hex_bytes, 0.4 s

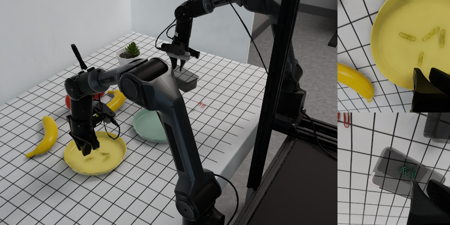R 42 700 1239, -6 100 3, -93 -7 36, 21. L -238 728 811, -7 100 6, 64 9 -76, 19. Camera 776, 0 59 81, 100 -1 0

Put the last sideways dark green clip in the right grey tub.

BBB48C7B781886EB4BC7378A7DF6ED7EE7FE7B9CD1
